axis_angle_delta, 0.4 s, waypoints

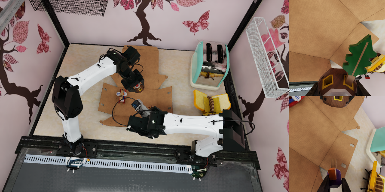R 167 -70 167, 78 -3 -63, 49 -60 63, 17. L 295 6 165, -1 -45 -89, 55 -75 37, 48. Camera -184 -35 915, 50 1 -87, 6 -100 2

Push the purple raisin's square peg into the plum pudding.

right position: -1.8 -2.0 -2.9; rotation: 0.80 -0.05 -0.60 32.1; gripper: 1.5
left position: -0.3 -2.8 -4.2; rotation: 0.65 -0.48 -0.59 20.5; gripper: 4.1
